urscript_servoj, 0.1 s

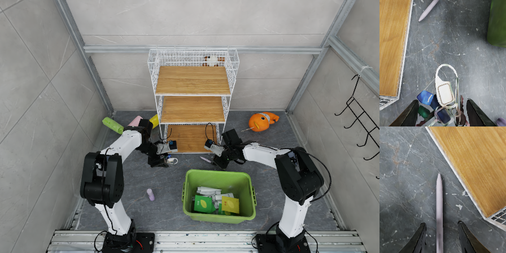R joints 27 109 66 -19 -16 -28, 364 -63 36, 26 46 -85, 86 -51 -1, 41. L joints -7 102 73 -55 31 76, 326 177 100, 3 -53 -85, -100 -10 3, 59. Camera -129 59 883, 65 1 -76, 1 -100 0
servoj([0.4685, 1.9054, 1.1465, -0.3355, -0.2857, -0.4917]) # right
rq_move(137) # right
servoj([-0.1247, 1.7747, 1.2663, -0.9592, 0.5372, 1.3178]) # left
rq_move(83) # left

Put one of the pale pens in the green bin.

servoj([0.4821, 1.9342, 1.1148, -0.2582, -0.2835, -0.4976]) # right
rq_move(139) # right
servoj([-0.2052, 1.6873, 1.3039, -1.0670, 0.5155, 1.1857]) # left
rq_move(202) # left
